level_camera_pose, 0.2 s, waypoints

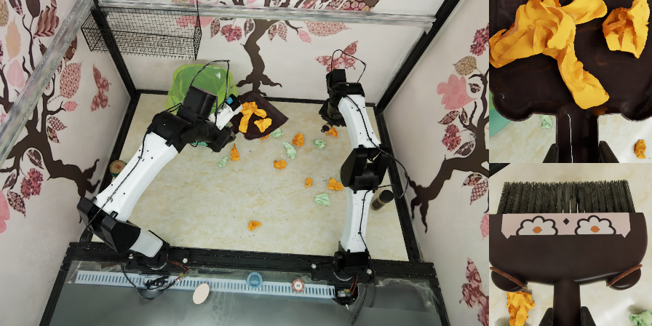R 358 824 675, 25 92 31, 81 -2 -59, 21. L -35 670 490, 50 74 45, 66 1 -75, 29. Camera 983, 2 86 51, 100 -2 0
R589706419525592531581498441021 L491667372550574545566501425029

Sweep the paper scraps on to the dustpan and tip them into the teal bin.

R589708422525591533579501439000 L491667373550574545567500426000
